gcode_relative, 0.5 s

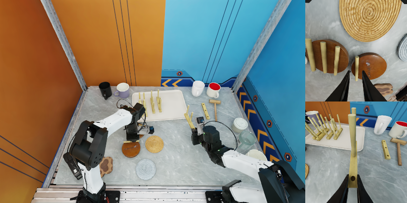R 327 -187 89, 83 21 -52, 26 -97 1, 18. L 293 156 52, 0 0 -100, -99 -11 0, 28. Camera -129 51 874, 65 0 -76, 0 -100 0

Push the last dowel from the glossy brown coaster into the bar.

T1 G91 G1 X0.0 Y0.0 Z0.0 A0.0 B0.0 C0.0 S0.0
T2 G91 G1 X0.4 Y-0.2 Z-14.5 A-0.1 B-0.1 C0.0 S28.4
